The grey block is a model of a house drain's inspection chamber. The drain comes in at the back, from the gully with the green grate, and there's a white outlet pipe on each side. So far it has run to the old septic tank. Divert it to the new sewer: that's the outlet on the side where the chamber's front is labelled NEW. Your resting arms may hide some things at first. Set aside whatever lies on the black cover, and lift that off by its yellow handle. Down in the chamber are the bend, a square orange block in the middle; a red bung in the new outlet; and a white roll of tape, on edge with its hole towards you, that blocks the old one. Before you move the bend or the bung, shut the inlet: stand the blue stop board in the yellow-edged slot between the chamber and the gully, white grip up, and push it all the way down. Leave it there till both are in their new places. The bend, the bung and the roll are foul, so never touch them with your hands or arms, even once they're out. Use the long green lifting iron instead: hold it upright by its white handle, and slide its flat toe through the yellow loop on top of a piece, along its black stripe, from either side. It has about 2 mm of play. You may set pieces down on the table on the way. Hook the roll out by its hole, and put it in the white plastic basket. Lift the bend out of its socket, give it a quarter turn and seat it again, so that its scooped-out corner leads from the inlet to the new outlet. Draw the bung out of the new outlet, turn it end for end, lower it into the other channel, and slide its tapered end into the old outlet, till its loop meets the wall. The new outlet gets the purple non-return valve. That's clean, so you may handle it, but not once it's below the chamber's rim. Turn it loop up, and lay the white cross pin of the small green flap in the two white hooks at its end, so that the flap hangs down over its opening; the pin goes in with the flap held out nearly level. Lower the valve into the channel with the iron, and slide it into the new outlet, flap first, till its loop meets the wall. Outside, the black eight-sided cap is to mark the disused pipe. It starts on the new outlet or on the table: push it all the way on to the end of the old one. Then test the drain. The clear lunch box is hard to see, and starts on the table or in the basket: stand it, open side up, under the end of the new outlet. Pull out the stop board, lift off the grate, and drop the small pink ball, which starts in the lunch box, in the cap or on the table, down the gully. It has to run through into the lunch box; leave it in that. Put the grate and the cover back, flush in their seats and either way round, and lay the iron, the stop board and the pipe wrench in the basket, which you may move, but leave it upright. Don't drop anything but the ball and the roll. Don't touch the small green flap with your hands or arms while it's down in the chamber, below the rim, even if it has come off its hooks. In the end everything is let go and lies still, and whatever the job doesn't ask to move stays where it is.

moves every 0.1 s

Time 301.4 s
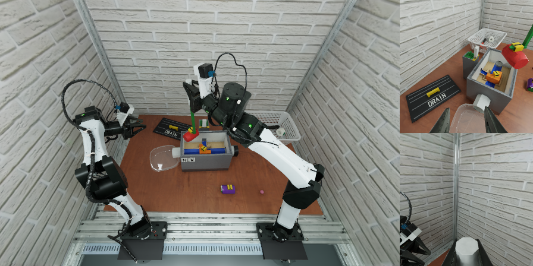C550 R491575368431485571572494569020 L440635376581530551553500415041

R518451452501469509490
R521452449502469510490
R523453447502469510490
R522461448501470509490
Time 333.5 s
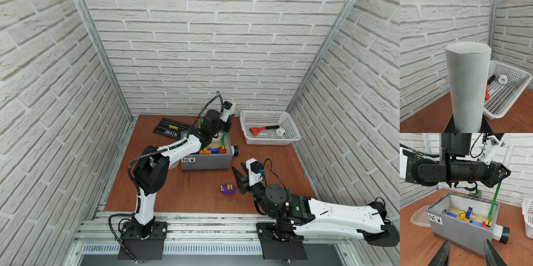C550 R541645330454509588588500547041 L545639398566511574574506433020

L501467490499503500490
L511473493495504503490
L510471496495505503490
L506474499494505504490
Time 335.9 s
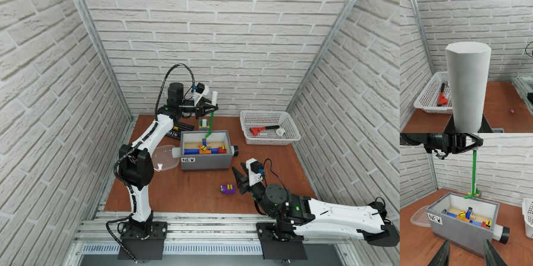C550 R541645330454509588588500547041 L523619387600505504504504400020

L502516502495501501490
L501512502496501501490
L501510503497500501490
L501507502
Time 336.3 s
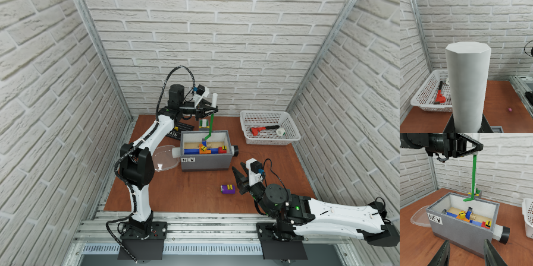C550 R541645330454509588588500547041 L523622387600506503503502400020

L501504501
hold
hold
hold
L502508498501501499490
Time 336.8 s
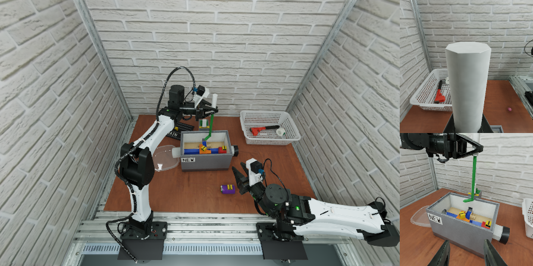C550 R541645330454509588588500547041 L523622387600506503503501400020

L504516496502502498490
L505526495504503497490
L504526493507503496490
L506525498507503496490
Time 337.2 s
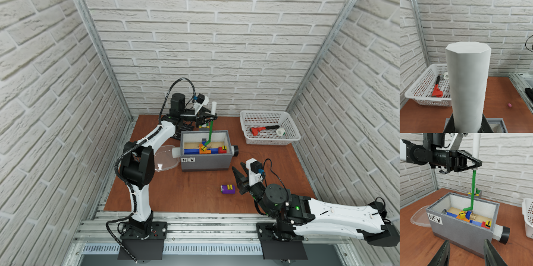C550 R541645330454509588588500547041 L523634387600506502502499400020

L507526503505503497490
L506513504505503498490
L505508502503502499490
L503501499503501499490
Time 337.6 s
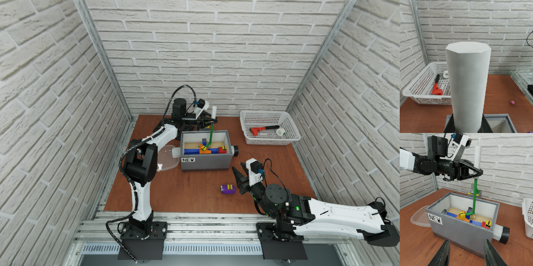C550 R541645330454509588588500547041 L524641389600505501501500400020

L502494497504501499490
L502494496504501499490
L502494496503501499490
L502495496503501499490
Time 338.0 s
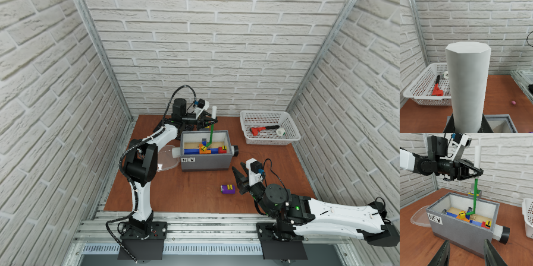C550 R541645330454509588588500547041 L525640389600504501501501400020

L501495497
L500496498
L500496498
L500497499
L499497499
L497498498
L494498496500499500490
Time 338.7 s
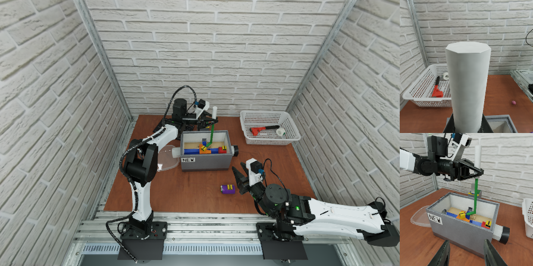C550 R541645330454509588588500547041 L525641388600504500500502400020

L494498496
L494494497
L496490499
L496489499
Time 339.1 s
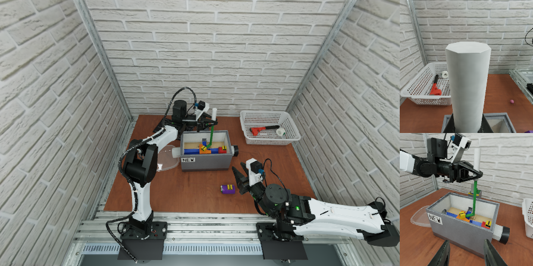C550 R541645330454509588588500547041 L525642387600504500500501400020

L496490499
L497491499
L498495500
L499499501
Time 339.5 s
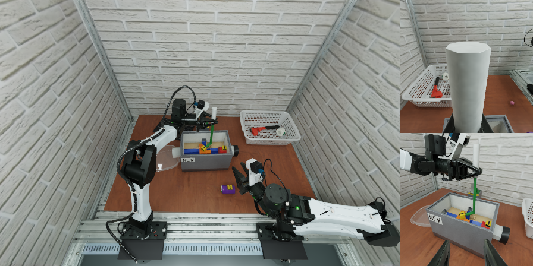C550 R541645330454509588588500547041 L524639386600504500500503400020

L499501502
L499501502
L499501502
L500501502
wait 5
L498502501
L495502500499499501490
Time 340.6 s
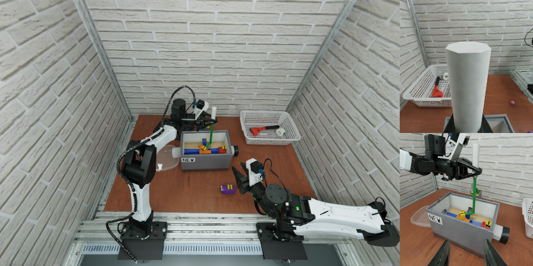C550 R541645330454509588588500547041 L524639387600504501501503400020

L492502498498499501490
L490503495497498501490
L489502491497498501490
L489502488497499501490
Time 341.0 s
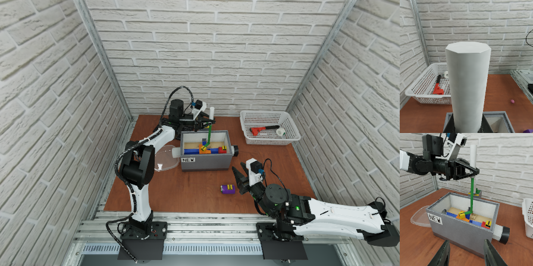C550 R541645330454509588588500547041 L521639386600504502502502400020

L489502488497499501490
L489503489497498501490
L489504489497498501490
L490505489497499501490
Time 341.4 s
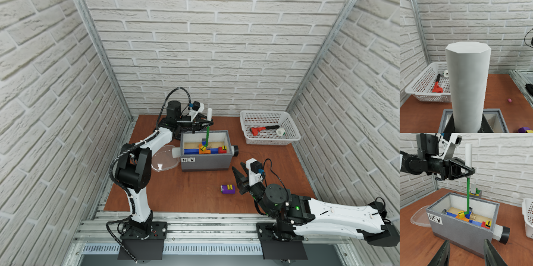C550 R541645330454509588588500547041 L519639384600504504504501400020

L493504493
L495503495
L497503496
L497504496
L497504496
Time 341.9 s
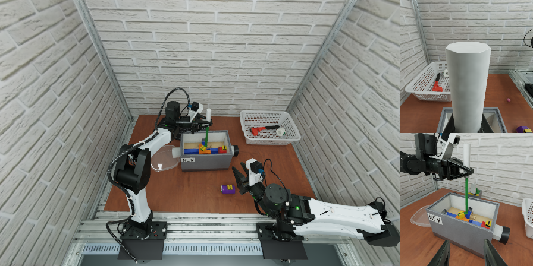C550 R541645330454509588588500547041 L518639383600504504504501400020

L497504496
L498503497
L499502499
hold
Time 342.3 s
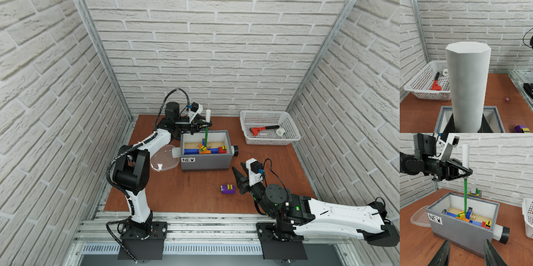C550 R541645330454509588588500547041 L517640382600505504504500400020

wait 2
L501499499
L502497498501500500490
L503493496
L504490496502501499490
L503487495503501499490
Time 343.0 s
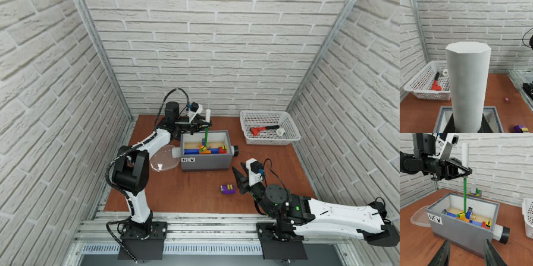C550 R541645330454509588588500547041 L517639381600505504504500400020

L503485494504500498490
L502480494503500499490
L502476493
L501474500500500499490
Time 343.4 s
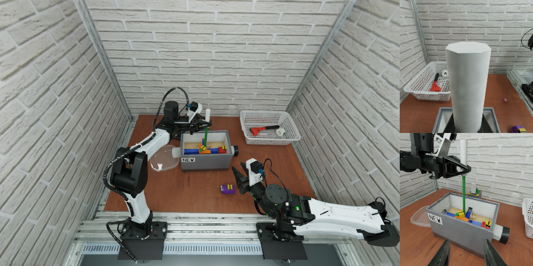C550 R541645330454509588588500547041 L517636380600505504504500400020

L501473506499500500490
L502473507
L502478505501501499490
L502489504
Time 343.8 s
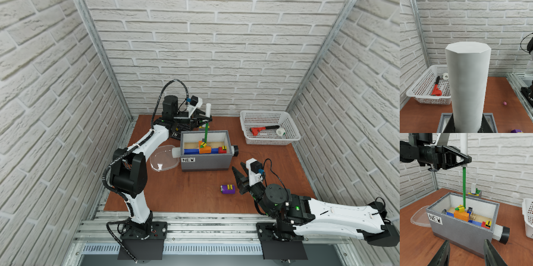C550 R541645330454509588588500547041 L517630380600505504504500400020

L502495503
L503494503
L503494503
L503494503
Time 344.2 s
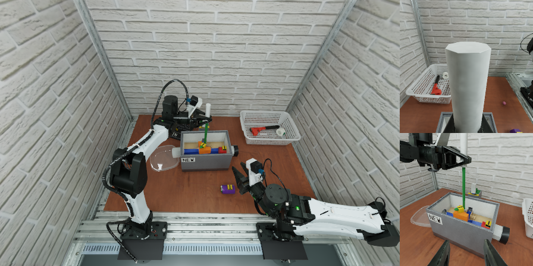C550 R541645330454509588588500547041 L516630380600505504504499400020

L503493503
L503495503
L503499503
L502503502
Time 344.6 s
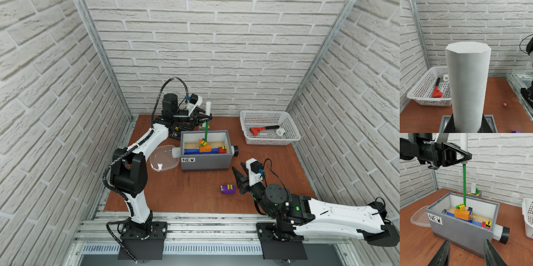C550 R541645330454509588588500547041 L517628381600504503503501400020

L502503502
hold
hold
hold
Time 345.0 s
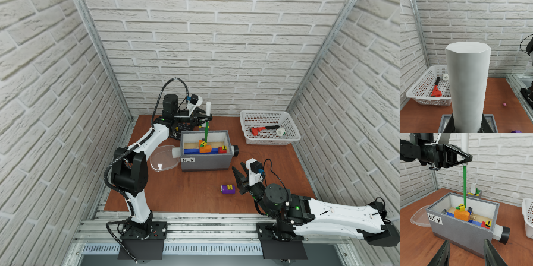C550 R541645330454509588588500547041 L517629381600504503503500400020

hold
hold
hold
hold
L501495497502492499490
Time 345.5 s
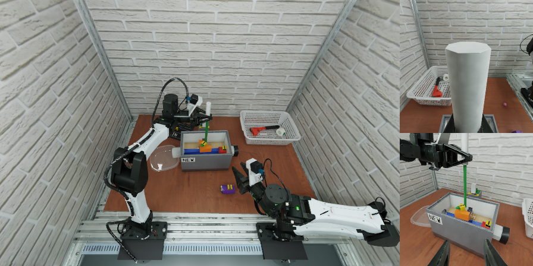C550 R541645330454509588588500547041 L517628382600504504504501400020

L501490494505485498490
L500490495504476498490
L499486496504471497490
L496483502504466497490
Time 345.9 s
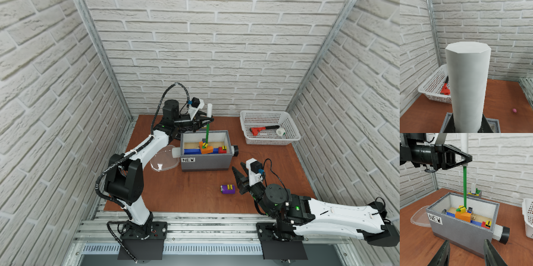C550 R541645330454509588588500547041 L518628379597504522522502402020

L493487507503463496490
L490491511502462496490
L488493513501461496490
L485493514501460496490
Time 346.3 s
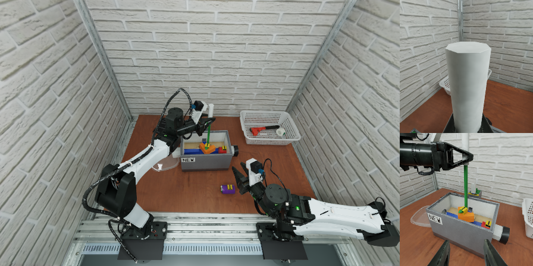C550 R541645330454509588588500547041 L519628380586504551551501414020

L482491513502459496490
L479489511502459495490
L477488510502459495490
L477487512502459495490
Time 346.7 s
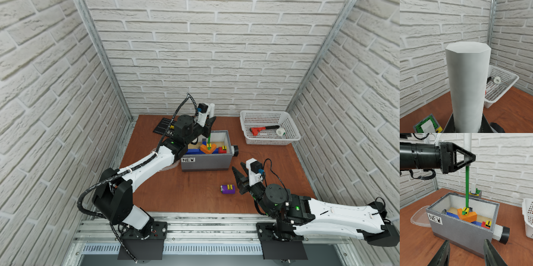C550 R541645330454509588588500547041 L520628382565504576576500435020

L478487513502458495490
L476491512501458496490
L476494511500458497490
L475500509499459499490
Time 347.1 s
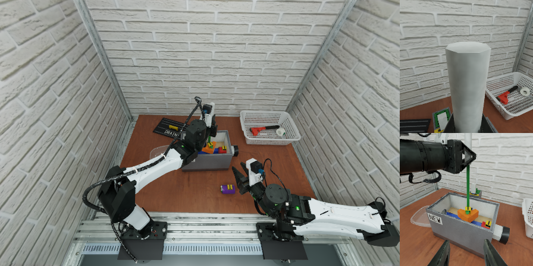C550 R541645330454509588588500547041 L519628384535504594594500465020

L475504506498460500490
L477503505498467501490
L479502504499474501490
L481500502500482500490
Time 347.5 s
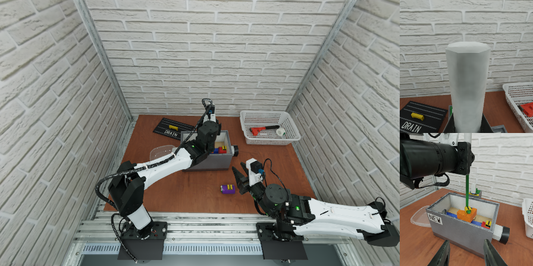C550 R541645330454509588588500547041 L516629386509505599600501491020

L485499500500488500490
L490499499500493500490
L494499498500495500490
L496499498500497500490
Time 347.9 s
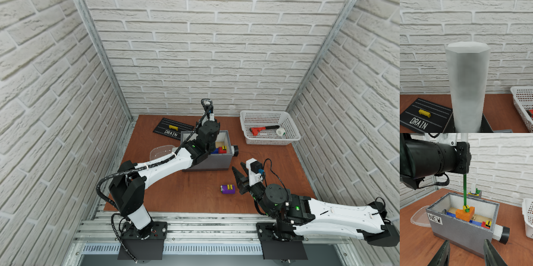C550 R541645330454509588588500547041 L513628386502505600600500498020

L497499499
hold
hold
hold
